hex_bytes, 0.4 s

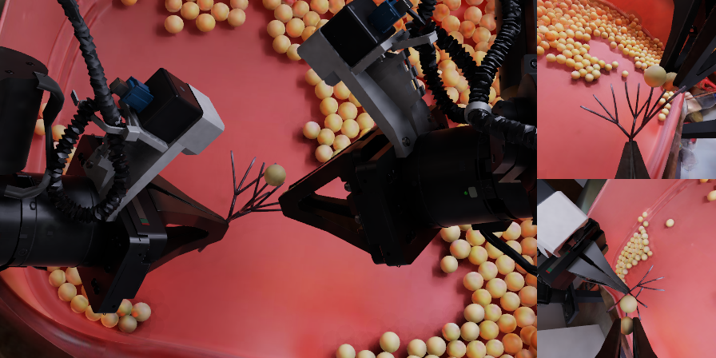R 13 662 197, -82 57 5, 48 64 60, 10. L -50 704 189, 82 57 11, 39 -40 -83, 0. Camera 792, -1 95 30, 100 1 0

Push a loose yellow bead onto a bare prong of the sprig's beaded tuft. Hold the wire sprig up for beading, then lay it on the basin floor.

7FC7F080F800800800B348017F87FB801802802FFF
